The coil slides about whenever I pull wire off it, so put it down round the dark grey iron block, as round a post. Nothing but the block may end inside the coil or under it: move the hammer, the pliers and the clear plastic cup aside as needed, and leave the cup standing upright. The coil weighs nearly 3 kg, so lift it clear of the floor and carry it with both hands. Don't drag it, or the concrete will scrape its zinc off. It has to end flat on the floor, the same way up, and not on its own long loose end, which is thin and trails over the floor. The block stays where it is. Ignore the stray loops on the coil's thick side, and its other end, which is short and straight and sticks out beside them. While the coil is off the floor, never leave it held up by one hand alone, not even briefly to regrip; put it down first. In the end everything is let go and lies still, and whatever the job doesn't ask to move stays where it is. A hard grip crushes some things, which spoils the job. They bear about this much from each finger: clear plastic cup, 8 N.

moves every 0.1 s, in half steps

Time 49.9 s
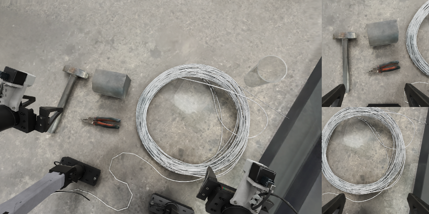C582 R538608216518588544593500464092 L409607263516591538592500460092

L501512497499508503486
L503526496496516506486
L505546491494530510492
L507556492495540512500
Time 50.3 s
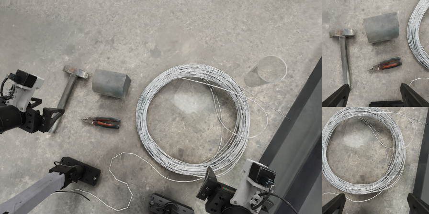C582 R538608216518588544593500464092 L409613262515594532588502453079

L511560490495550513500
L514558488497554513500
L517554489499556512500
L517554489500558509500
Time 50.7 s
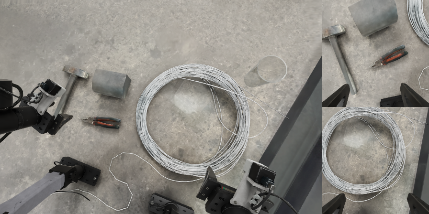C582 R538608216518588544593500464092 L408625260512597522576505435079

L519556489500558509500
L521558488498560510500
L521558488498560510500
L519558489496560511500
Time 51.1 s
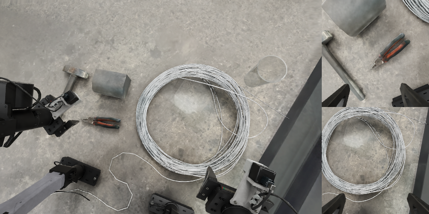C582 R538608216518588544593500464092 L410636258511598515555506417079

L517564489495558512500
L514568488493558512500
L512574488491558513500
L510574488490556516500
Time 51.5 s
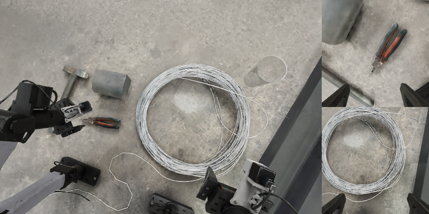C582 R538608216518588544593500464092 L412646256508599507531504405079

L508572489491556518500
L505568488491554518500
L500550491494540514500
L498542492495536512500
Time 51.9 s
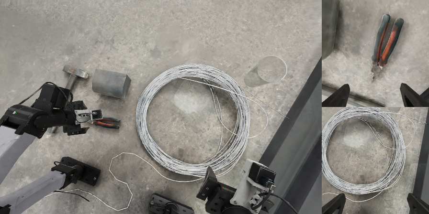C582 R538608216518588544593500464092 L414656256503600503509503400079

L500538491495532512500
L500538487492530511500
L499536485492526511500
L497528486493520508500
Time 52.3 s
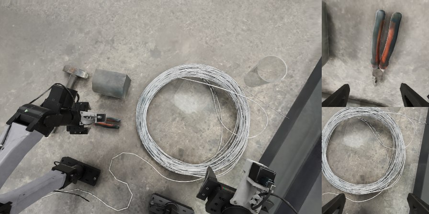C582 R538608216518588544593500464092 L414660256500600502497502400079

L497524486493518508500
L497524486493518508500
L497526486491518509500
L497526484491518509500
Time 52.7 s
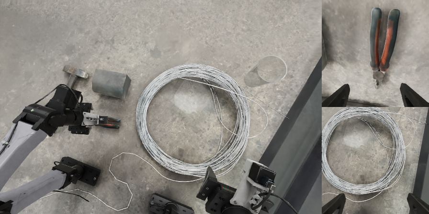C582 R538608216518588544593500464092 L414663256498600502490501400079

L497522484492514506500
L497516484492510506500
L497510484494506505500
L497508484493506504500
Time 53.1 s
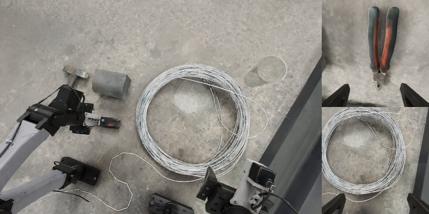C582 R538608216518588544593500464092 L415665256497600502486501401079

L495508485491504504500
L494508483491504504500
L494506483491504504500
L495504485493502504500
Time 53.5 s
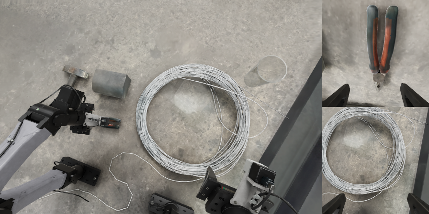C582 R538608216518588544593500464092 L415665256496600501485500401079

L497502484495502503500
L496502487495500503500
L497502490
L498500496
